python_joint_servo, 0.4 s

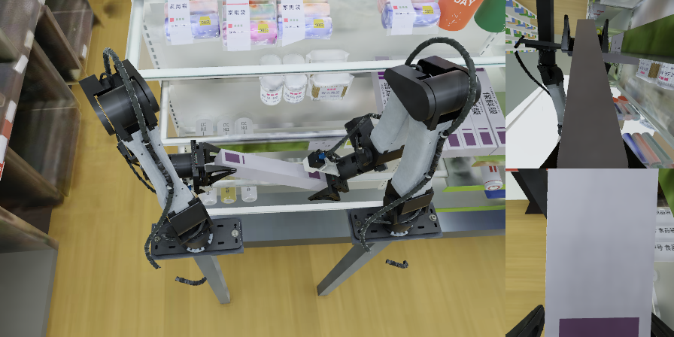R joints 14 107 12 19 -51 -70, 143 -60 215, -4 79 -61, 100 3 -2, 87. L joints 29 118 35 -82 63 -20, 151 142 344, 5 -99 -12, 99 7 -11, 39. Camera -256 122 1132, 44 -4 -90, -8 -100 0
right.servo_j([0.242, 1.865, 0.209, 0.332, -0.889, -1.223])
right.gripper.move(0.087)
left.servo_j([0.501, 2.060, 0.611, -1.426, 1.107, -0.352])
left.gripper.move(0.039)

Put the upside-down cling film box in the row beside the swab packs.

right.servo_j([0.238, 1.883, 0.187, 0.356, -0.883, -1.204])
left.servo_j([0.502, 2.073, 0.613, -1.468, 1.098, -0.347])
left.gripper.move(0.000)
